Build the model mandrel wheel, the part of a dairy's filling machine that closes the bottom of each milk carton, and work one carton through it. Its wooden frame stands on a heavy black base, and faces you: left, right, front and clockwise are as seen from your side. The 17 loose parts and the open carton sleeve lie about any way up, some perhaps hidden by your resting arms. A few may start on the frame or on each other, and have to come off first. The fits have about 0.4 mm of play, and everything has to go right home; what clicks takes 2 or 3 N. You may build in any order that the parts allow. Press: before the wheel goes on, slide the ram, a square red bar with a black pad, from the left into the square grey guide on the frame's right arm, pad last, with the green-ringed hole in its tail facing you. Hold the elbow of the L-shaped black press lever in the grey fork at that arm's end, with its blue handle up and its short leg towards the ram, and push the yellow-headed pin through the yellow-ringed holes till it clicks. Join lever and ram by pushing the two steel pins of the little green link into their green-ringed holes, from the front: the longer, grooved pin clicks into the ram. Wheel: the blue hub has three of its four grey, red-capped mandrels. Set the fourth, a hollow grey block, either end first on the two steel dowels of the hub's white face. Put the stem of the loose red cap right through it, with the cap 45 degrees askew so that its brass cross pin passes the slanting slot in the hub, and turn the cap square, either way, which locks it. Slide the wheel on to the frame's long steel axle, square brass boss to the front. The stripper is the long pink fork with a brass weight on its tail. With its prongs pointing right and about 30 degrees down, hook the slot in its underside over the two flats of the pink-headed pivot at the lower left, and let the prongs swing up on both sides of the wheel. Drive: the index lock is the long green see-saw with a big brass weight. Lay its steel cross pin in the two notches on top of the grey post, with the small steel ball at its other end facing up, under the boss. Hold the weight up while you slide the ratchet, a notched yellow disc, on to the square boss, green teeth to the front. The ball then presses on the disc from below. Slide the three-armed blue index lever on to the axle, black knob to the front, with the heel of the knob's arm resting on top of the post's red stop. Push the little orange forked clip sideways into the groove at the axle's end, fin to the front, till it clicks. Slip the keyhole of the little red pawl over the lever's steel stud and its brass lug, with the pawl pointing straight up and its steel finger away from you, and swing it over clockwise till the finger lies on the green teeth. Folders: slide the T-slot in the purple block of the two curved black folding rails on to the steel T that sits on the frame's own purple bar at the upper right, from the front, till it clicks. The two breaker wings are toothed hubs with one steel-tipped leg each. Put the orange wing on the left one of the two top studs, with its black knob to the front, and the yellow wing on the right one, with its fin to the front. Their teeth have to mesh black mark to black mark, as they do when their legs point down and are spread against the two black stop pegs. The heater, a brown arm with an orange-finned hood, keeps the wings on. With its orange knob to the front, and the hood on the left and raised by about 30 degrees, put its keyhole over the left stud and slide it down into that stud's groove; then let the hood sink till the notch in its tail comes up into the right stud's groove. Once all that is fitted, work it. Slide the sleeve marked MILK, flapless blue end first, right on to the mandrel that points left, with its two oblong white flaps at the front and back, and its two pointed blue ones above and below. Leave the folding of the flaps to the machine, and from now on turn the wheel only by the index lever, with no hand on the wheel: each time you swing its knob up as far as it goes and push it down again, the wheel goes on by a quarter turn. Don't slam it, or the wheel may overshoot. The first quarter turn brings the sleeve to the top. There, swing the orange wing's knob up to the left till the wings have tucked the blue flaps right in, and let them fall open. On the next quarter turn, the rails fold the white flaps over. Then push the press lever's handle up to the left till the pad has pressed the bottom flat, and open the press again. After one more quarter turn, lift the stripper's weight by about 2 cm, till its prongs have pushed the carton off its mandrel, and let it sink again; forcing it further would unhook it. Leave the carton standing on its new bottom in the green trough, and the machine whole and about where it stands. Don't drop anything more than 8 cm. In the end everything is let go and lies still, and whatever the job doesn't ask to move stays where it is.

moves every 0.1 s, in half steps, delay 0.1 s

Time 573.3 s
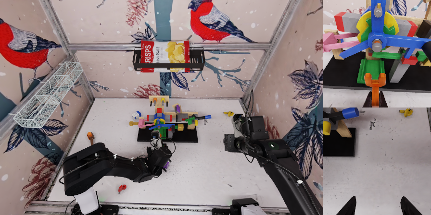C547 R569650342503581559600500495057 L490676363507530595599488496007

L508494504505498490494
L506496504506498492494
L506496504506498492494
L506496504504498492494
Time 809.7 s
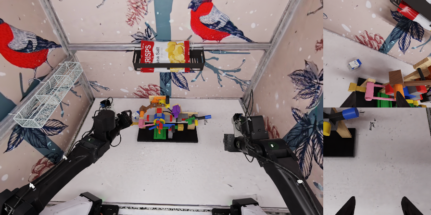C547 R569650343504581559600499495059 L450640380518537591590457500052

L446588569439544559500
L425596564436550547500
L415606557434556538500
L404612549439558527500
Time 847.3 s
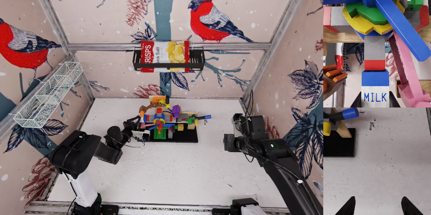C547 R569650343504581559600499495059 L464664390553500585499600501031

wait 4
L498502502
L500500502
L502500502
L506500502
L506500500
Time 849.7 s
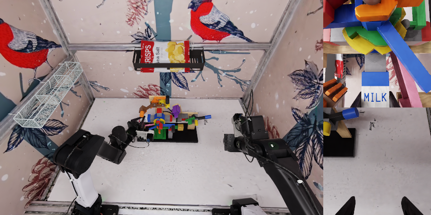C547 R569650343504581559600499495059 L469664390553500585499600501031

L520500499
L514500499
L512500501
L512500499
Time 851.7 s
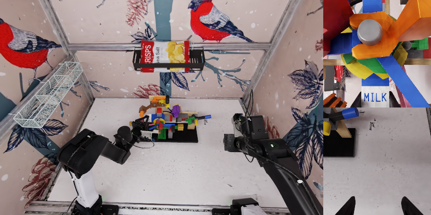C547 R569650343504581559600499495059 L474664390551500586499600501031

L506500500502504502507
L506500498502502502509
L504498498
L502496498
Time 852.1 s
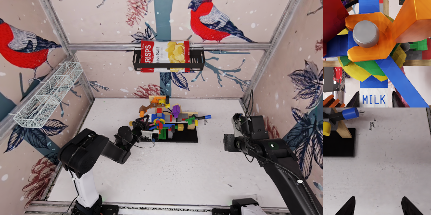C547 R569650343504581559600499495059 L475664390552500586499600501042

L500496498
hold
hold
hold
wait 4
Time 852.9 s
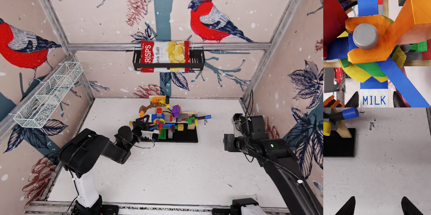C547 R569650343504581559600499495059 L475664390552500586498600501043

hold
R491492522514508507500 L496496494
R480484543529516513500 L489496489500500498500
R453482565546526530495 L476496471
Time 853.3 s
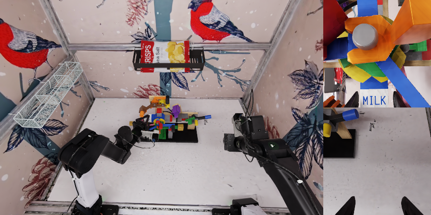C547 R568650344503579561600501494059 L475664390552500586498600501043

R430480576560532543495 L464496454
R414480573565532555493 L451498437496498496500
R409474567565532563500 L442498427494496494500
R409468559559530563494 L441496437487490487500
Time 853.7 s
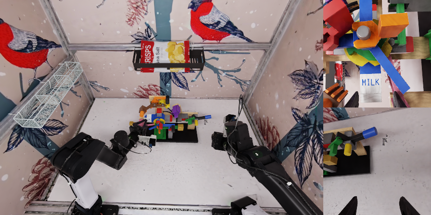C547 R555653351496565576598518489053 L471666382552503585497600499044

R409468555553528561500 L443496451481488483500
R410472545545524560494 L448498473475484477505
R414482537539522558500 L447506485467480476505
R415484521535522562500 L449516489463478476505
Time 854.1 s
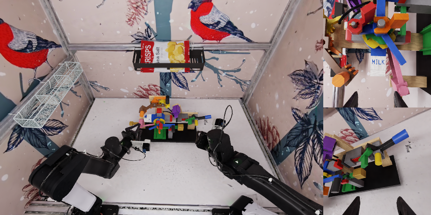C547 R538654357487547587589544489046 L464662373550503587504600494047

R412484509534520566500 L447522487461476476500
R411488487532518572500 L447530483461476476500
R414492472528516579500 L445534483461476476500
R422496472522510573500 L445536481461474478500
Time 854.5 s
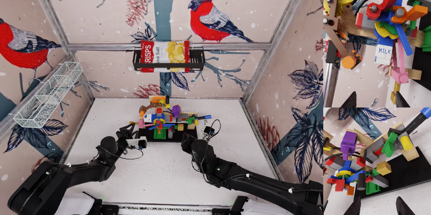C547 R521658355479533592575566493045 L459660371543508590517597483050

R431498480516504567500 L447536481463474478500
R457496522513504549500 L449538479465474478506
R477498555510504536500 L447542477467474480506
R493496564507506522500 L447544475467474480505
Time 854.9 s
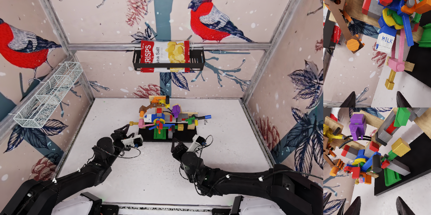C547 R510662353473523593557582496045 L453660368536514592529592474054

R495488558507504516500 L446540473469474480500
R488474535507500514500 L448538473469474480500
R487476519507498512500 L448542471469474480500
R490484509504498508500 L446546469469472480500
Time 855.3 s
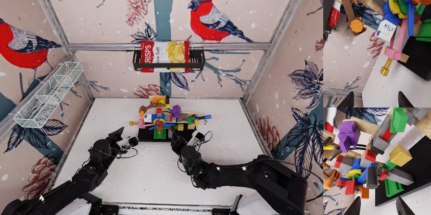C547 R510663361475521595552585495045 L448661364529520593541586469056

R494488506502500506500 L446550467469472480500
R494492506 L444552465469470480500
R496492506 L444552463471470478500
R496492506 L444552461469468478500
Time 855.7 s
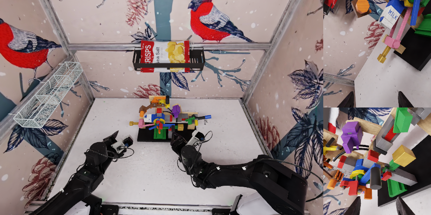C547 R510663361474520595551586496045 L442662359522527594553578466056

R496492506 L446552461469468476500
R496492506 L452546466460468472500
R496492506 L454538472452466466500
R496492506 L457510478442458457500
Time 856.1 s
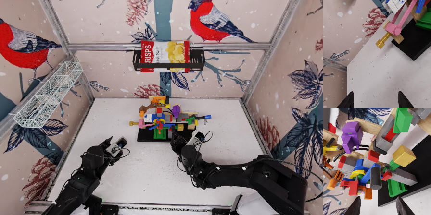C547 R510663361474520595551586496045 L436666354514536592566566464056

R496492506 L459480482437452447500
R496494504 L459468474431444440500
L458472462427438436500
L461474450429438440500
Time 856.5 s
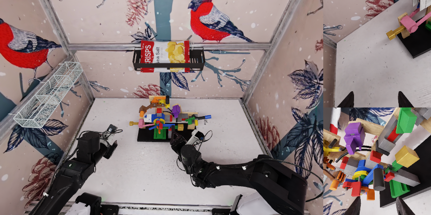C547 R509661361474519595550587497045 L430658355505556583587538469056

L465472444435438443500
L473480449450450457500
L480486457462462468500
L488504465473476481500
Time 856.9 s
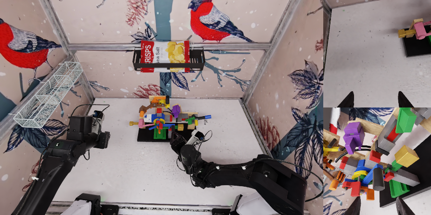C547 R509662361474519595550587496045 L426649352502574567599509488056

L491508472481484489500
L493508478490490495500
L493504486494494496500
L493500490496494498500
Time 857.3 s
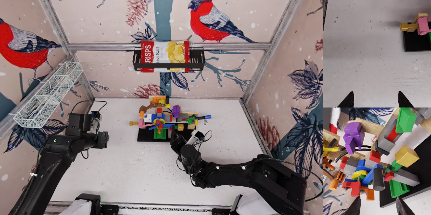C547 R509662361474519595550587497045 L425649349502579561600502494056

L494498492496494498500
L494498492
L494498492
L494498494
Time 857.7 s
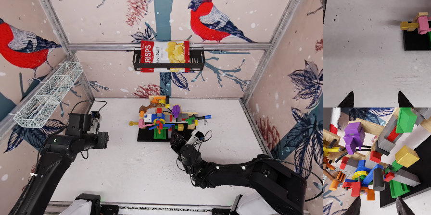C547 R509662361474519595550587497045 L425650349502580560600502494056

L494496494
L494496494
L494496494
L494496494
L494496494
L494498496
L494500496
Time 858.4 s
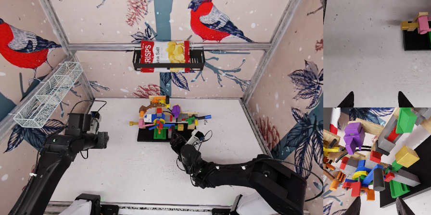C547 R509662361474519595550587497045 L425649349502580560600501495056

L496500498
hold
hold
hold
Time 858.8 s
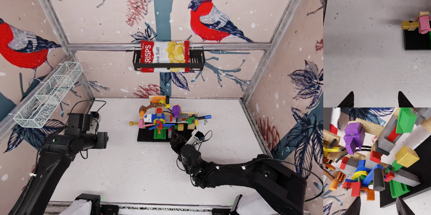C547 R509662361474519595550587497045 L425649348502580560600501496056

R496502506
R493500514502498500500
R491502526
R490502531
R487502525
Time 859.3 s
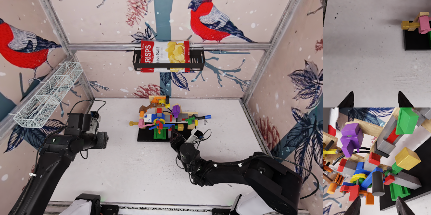C547 R509662364475519595549587496045 L425649348502580560600501496056

R487500521502494498490
R489500517502494498490
R491500517502496498495
R491502513
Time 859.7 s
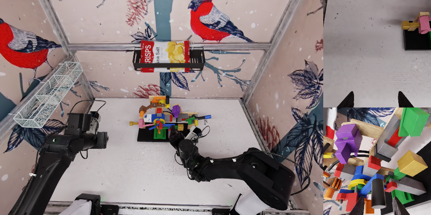C547 R508663368475518595548587496036 L425649348502580560600501496056

R491504513500496496484
R491502513500496496484
R493502510500498496491
R494504506500498494500
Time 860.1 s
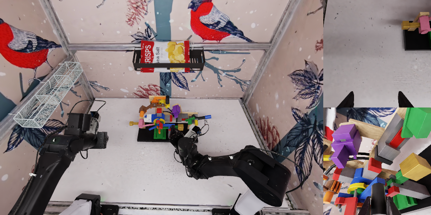C547 R508663371475518595548588496021 L425649348502580560600501496056

R494506502500496494500
R496504500500496494500
R496504498500496496500
R496504498
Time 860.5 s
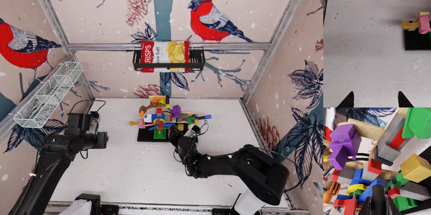C547 R507663372475518595548588496021 L425649348502580560600501496056

R496502498
R496504498
R496502498
R496502498
R496502498
R496502498
R496502498
R496502498
R498502498
hold
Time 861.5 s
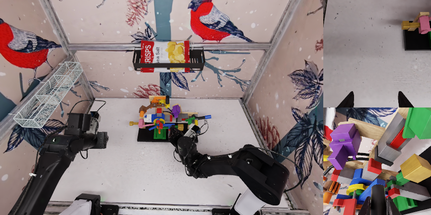C547 R507663372475518595549587496021 L425649348502580560600501496056

hold
R498504496497500488500
R500504494495500476500
R496486494494502462500
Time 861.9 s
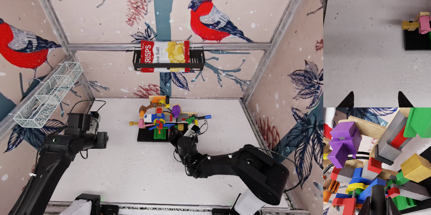C547 R507664372474519595551586496021 L425649348502580560600501496056

R496462496494504454500
R486440495495504450500
R480432491497504446500
R469444490497504442500
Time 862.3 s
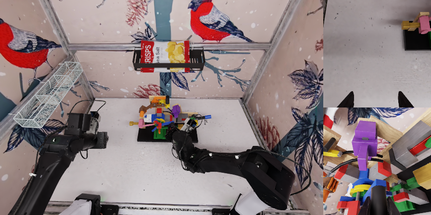C547 R504656373478525594566575496021 L425649348502580560600501496056

R467460488495506438500
R463476490493506436500
R464496494493508438500
R478516493491508446500
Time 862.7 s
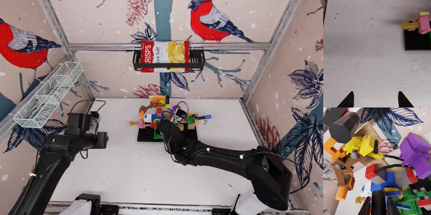C547 R494644373483527595581559498021 L425649348502580560600501496056

R484524493492508454500
R490520493494508462500
R486514495496506470500
R488510493499506474500
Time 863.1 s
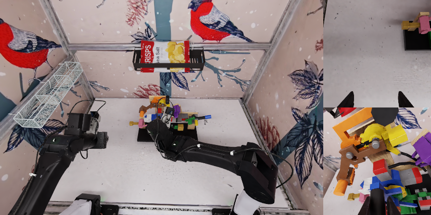C547 R488645373489533594590542496021 L425649348502580560600501496056

R490508495499506478500
R496506494499506484500
R498506494499506486500
R496506494501504488500
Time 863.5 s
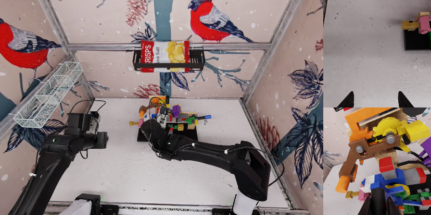C547 R486646373491534594593535496021 L425649348502580560600501496056

R490504495501504490500
R488504495502504492500
R488502493500502494500
R489502491
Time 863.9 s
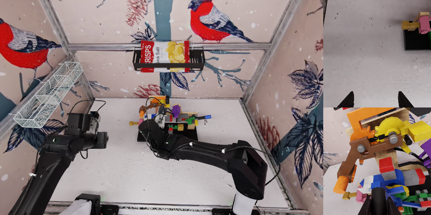C547 R485646374494534594595532495021 L425649348502580560600501496056

R489500491
R489500491
R489500491
R489500491
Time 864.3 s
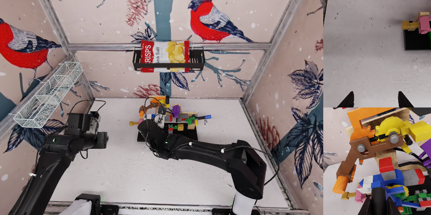C547 R485646374495534594595530494021 L425649348502580560600501496056

R489500491
R489500491
R490500493
R492500494
R490498497
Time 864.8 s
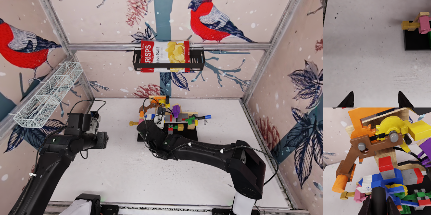C547 R485647373496534594595529493021 L425649348502580560600501496057

R490498497
R492498496
R490498497
R492498496
R490498495
R490498497
R492498496
R492498494
R490498497
R492498496
R492498496
R492498496
R490498497
R492498496
R498496500500498508500
R504494504501498514500
R516492501501498524500
R528490499504498532500
R540488498504498538500
R552480501504500540500
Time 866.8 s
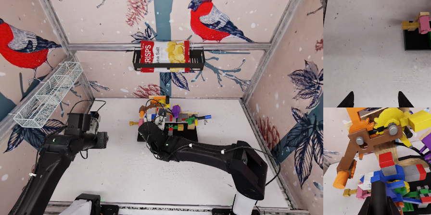C547 R485648372491534593594535496021 L425649348502580560600501496057

R560480507506504540500
R565486511504504540500
R561494509504504538500
R556500507504504538500
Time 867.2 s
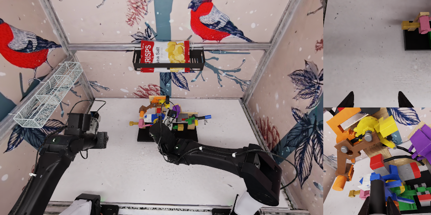C547 R491647371484532594587549498021 L425649348502580560600501496057

R558506505504506538500
R560512507504506536500
R560518507502508534500
R558524507502508534500
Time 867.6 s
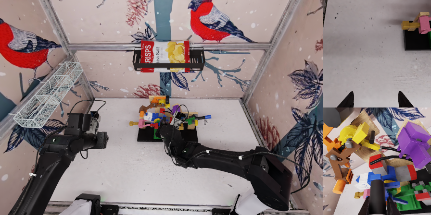C547 R496649371479528594578563499021 L425649348502580560600501496057

R550522505504506536500
R546518504506504538500
R542514504506504540500
R538512506506504540500
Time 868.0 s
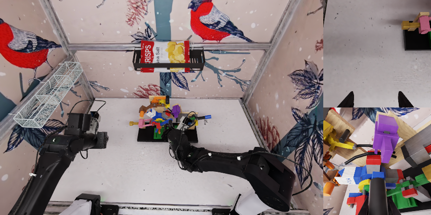C547 R501656371477526594569572497021 L425649348502580560600501496057

R534514506506504540500
R530520506506504540500
R526520505506504530500
R524524505503504522500
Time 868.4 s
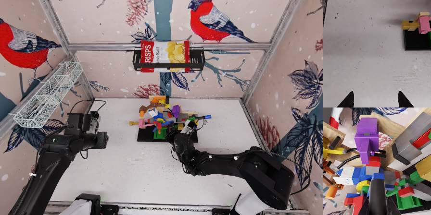C547 R503659371473520594556583499021 L425649348502580560600501496057

R524518505501506518500
R524518505501506516500
R526522505499506514500
R526522505499506510500
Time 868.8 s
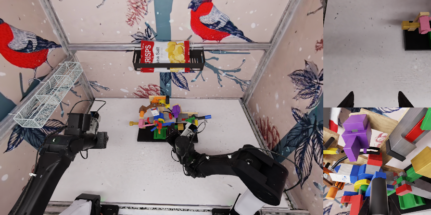C547 R503661371471517594549587499021 L425649348502580560600501496057

R526522505498506508500
R526524503498506506500
R528528503496504504500
R528524503496504502500
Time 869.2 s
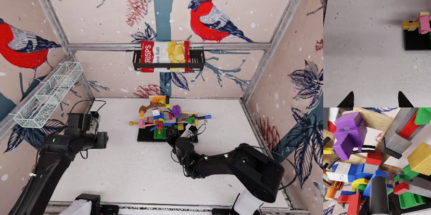C547 R503663371471516594546589499021 L425649348502580560600501496057

R528518503498506502500
R526516503498506500500
R526516503498506500500
R528514503498506500500
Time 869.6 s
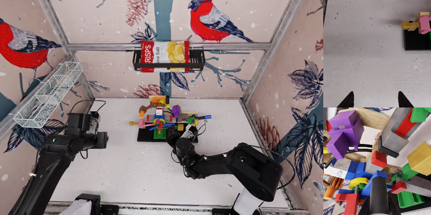C547 R503664371470516594546589499021 L425649348502580560600501496057

R526514503498506500500
R526514503498506500500
R526514503498506500500
R526514503498506500500
R528516503498506500500
R524512503
R516506503
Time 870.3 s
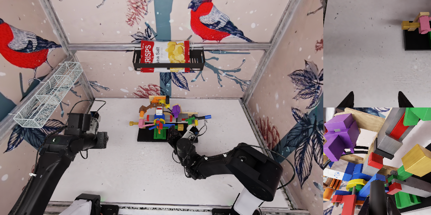C547 R505665371471516594546589498021 L425649348502580560600501496057

R512506501
R510508501
R510508501
R510508501
R512508501
R512508501
R510508501
R510508501
